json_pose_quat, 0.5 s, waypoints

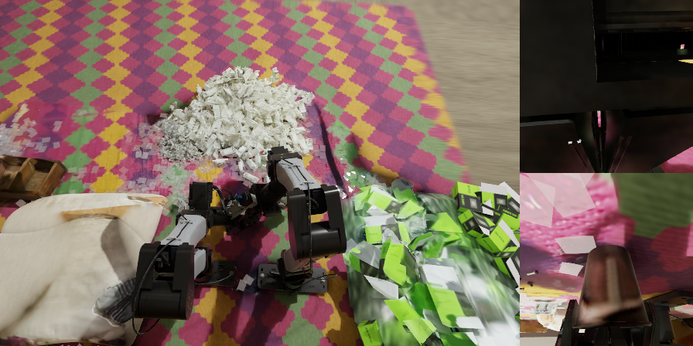R 172 1 62, -24 50 -83, -91 -42 0, 3. L 173 -4 51, 29 -84 -46, -94 -34 3, 51. Camera -179 -30 907, 51 1 -86, 7 -100 2
{"right": {"position": [0.172, 0.001, 0.062], "rotation": [0.156, -0.807, 0.513, 0.245], "gripper": 0.003}, "left": {"position": [0.173, -0.004, 0.051], "rotation": [0.308, 0.704, -0.483, 0.420], "gripper": 0.051}}

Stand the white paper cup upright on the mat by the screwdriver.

{"right": {"position": [0.171, 0.000, 0.059], "rotation": [0.151, -0.806, 0.515, 0.251], "gripper": 0.000}, "left": {"rotation": [0.308, 0.705, -0.482, 0.419], "gripper": 0.049}}
